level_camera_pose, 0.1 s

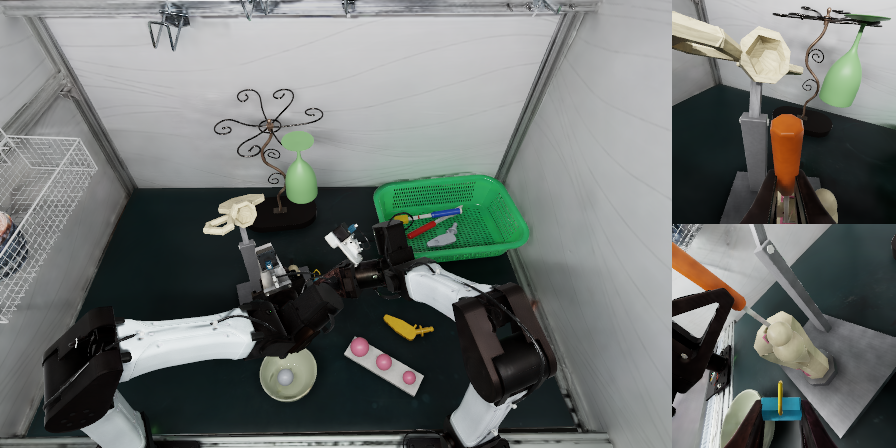R -32 723 450, -93 36 4, 27 61 75, 27. L -131 666 452, -33 18 93, 93 -10 35, 15. Camera 878, 0 76 65, 100 0 0
R492681363407536504527561575027 L467667363467518593593490535015

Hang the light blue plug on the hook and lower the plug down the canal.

R492681363407536504527561574000 L468667363468522592594496533000
